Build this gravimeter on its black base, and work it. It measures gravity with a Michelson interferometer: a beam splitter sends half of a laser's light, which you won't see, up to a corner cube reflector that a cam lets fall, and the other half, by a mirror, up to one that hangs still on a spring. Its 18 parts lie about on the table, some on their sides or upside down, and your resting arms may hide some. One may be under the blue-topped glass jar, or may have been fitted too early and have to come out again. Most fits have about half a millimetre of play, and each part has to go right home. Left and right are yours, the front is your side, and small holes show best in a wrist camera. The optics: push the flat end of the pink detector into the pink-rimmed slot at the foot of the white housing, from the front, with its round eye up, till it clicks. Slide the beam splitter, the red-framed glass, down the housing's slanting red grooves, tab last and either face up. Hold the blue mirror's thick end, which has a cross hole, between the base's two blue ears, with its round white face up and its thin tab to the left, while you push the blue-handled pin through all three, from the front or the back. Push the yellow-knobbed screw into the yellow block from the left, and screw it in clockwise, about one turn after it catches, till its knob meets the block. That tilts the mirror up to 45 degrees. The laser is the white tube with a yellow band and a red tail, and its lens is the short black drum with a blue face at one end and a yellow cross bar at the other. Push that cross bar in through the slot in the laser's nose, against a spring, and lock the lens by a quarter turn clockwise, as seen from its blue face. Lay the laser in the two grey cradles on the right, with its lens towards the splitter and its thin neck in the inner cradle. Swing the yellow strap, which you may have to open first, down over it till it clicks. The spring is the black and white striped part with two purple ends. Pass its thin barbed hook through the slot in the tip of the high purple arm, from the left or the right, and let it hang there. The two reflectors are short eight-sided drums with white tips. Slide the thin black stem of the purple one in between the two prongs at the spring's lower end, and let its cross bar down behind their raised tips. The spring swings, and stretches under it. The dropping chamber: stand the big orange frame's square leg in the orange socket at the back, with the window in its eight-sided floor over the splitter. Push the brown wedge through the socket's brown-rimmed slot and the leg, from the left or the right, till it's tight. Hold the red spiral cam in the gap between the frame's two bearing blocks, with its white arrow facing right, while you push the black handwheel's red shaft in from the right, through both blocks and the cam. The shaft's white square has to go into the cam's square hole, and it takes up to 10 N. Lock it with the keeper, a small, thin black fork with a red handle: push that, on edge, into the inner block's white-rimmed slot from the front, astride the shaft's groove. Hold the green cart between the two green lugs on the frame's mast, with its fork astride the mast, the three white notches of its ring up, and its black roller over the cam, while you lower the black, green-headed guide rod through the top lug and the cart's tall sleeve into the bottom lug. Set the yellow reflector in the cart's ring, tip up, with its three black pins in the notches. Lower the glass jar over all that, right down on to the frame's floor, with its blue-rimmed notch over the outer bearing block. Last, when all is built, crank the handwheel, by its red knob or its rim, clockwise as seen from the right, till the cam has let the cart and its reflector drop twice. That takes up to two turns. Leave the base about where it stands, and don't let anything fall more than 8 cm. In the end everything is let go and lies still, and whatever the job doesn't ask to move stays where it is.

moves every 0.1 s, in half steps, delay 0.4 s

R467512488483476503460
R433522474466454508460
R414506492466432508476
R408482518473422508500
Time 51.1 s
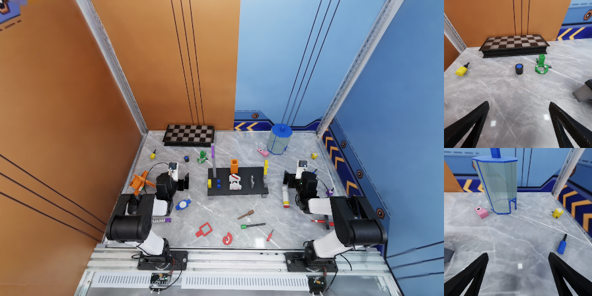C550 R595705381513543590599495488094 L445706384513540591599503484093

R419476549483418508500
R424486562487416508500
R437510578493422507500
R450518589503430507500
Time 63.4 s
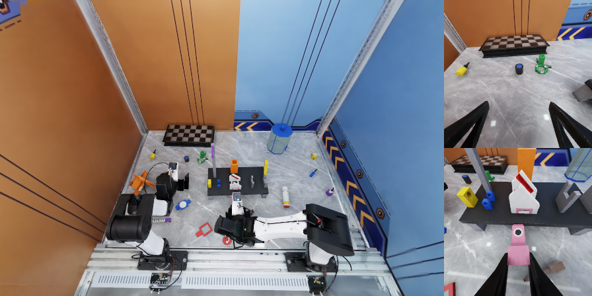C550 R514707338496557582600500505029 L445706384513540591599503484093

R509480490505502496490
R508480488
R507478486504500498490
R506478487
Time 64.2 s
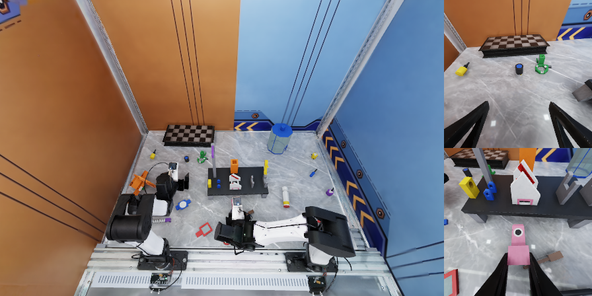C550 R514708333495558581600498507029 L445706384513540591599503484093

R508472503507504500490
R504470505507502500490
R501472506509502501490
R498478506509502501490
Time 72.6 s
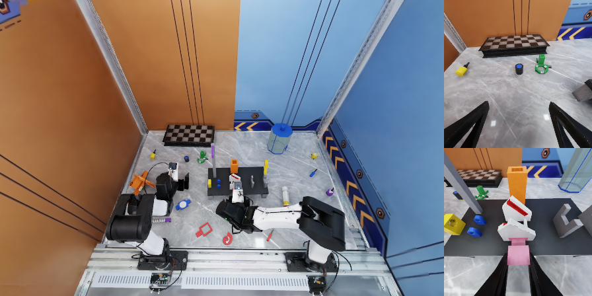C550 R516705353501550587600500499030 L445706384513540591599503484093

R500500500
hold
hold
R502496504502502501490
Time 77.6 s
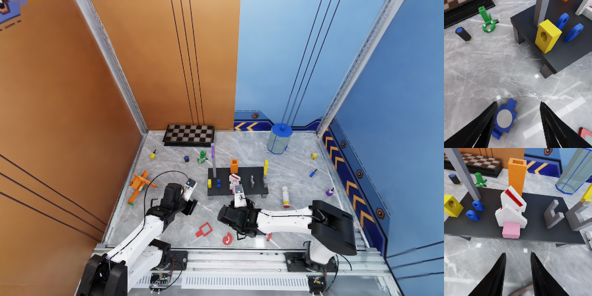C550 R521702345503556583599487505038 L464709347532575558583507445066

R628454507462494496500 L528508408482534517500
R616454518463492504500 L527504424487532515500
R605448542475494512500 L513498456493518510500
R597442560485494519500 L501498481496506507500
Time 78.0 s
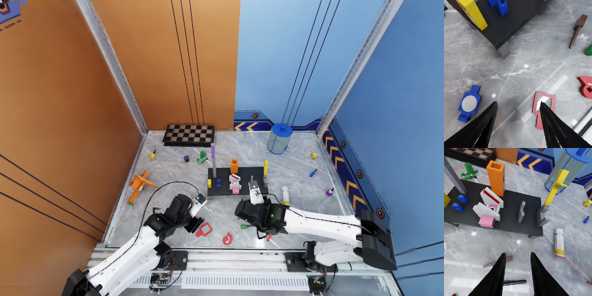C550 R539690340505566575597480511038 L474710327542582539567500426066

R597460570490500518500 L491496499497496505500
R597476575494502516500 L493494503
R582498565495504511500 L493494503
R572510558496506509500 L495494504
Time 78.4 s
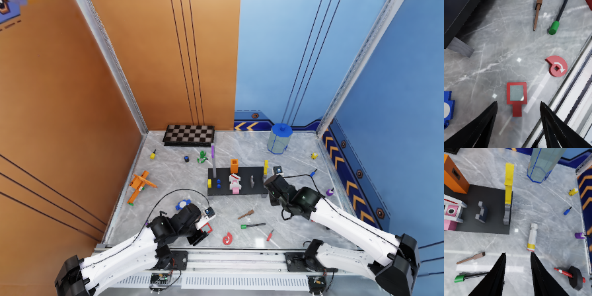C550 R563684346510578562598483505038 L479711314544586525551499414066

R534500542502500508500 L495494504
R505482532510494509500 L496496502
R487466527516492508500
R485464526517494507500
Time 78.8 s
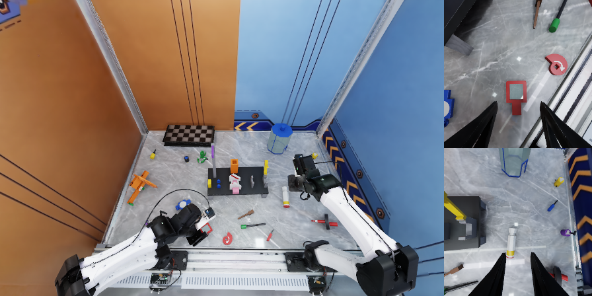C550 R584685355515585551599487494038 L478711314543587525551499414066

R486464524517494507500
R490466522517496507500
R492470519514498505500
R494476513511498502500
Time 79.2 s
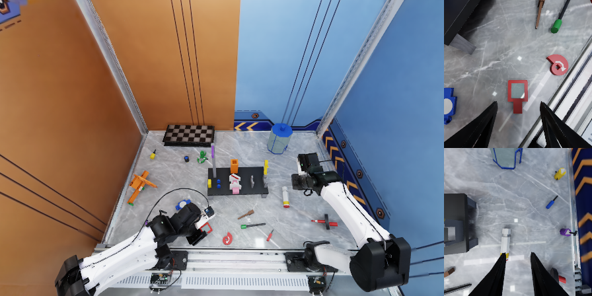C550 R588688357514587547599488493038 L478711315542587525553499415066

R496484507507500500500
R499494502
hold
hold
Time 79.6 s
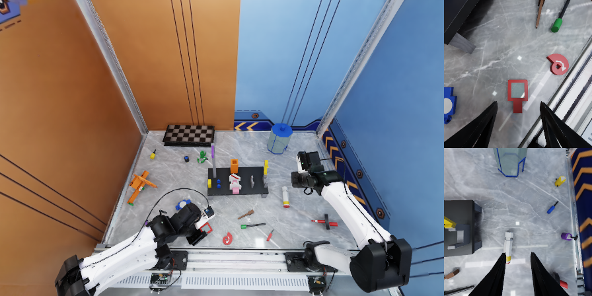C550 R587685359511585552599490495038 L478711314541587525553499415066

R501504498
R501504498
R502504497
R502504497
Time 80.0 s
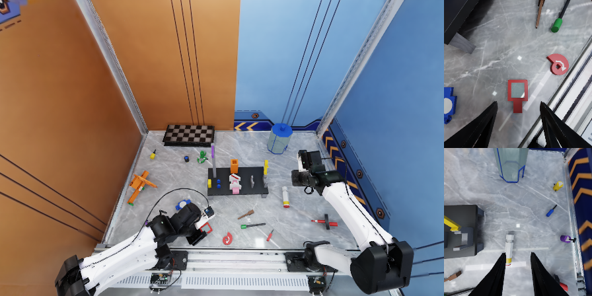C550 R586683360511583554599490495038 L478711315541587525553499415066

R504504498
R504504498
R502504497
R502504497
R501504498
R501504498
R501504498
R499504497
R499504497
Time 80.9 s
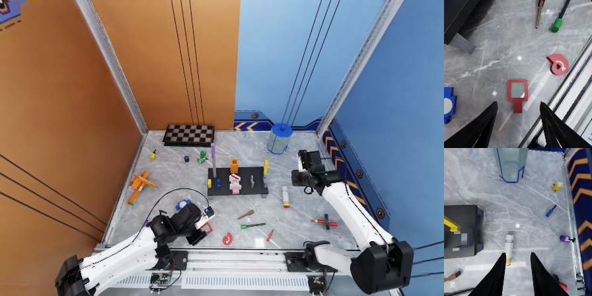C550 R586683360512583554599490494038 L478711315541587525553499415066

R499504497 L515508510505500496507
R501504498 L529516522508500491507
L530526523507498493505
L524536518503498495500
L518538512
L515534510
L511524505
L508522503
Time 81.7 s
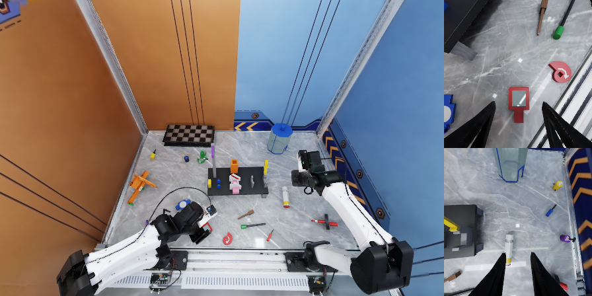C550 R586683360512583554599490494038 L481712317543586527554500416073

L508522503
L506526499
L499528494498500503500
L496528492
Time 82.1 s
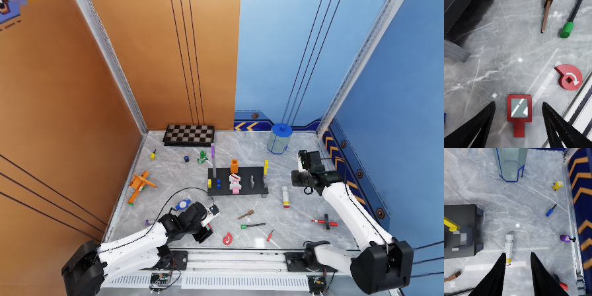C550 R587683360512583554599490494038 L483717319543586527554500416073

L493530493497500505500
L490530491497500505500
L491526489497500505500
L492518490
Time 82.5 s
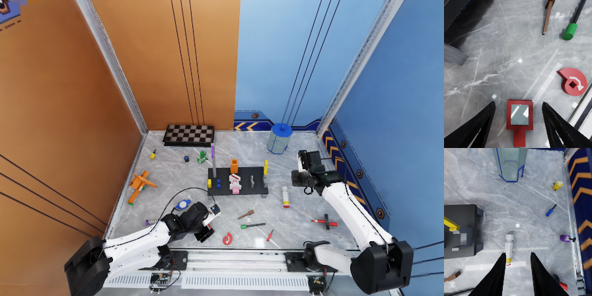C550 R587683360512583554599490494038 L484719320543586528554500416073

L492516490
L491516492
L491516489
L492514490
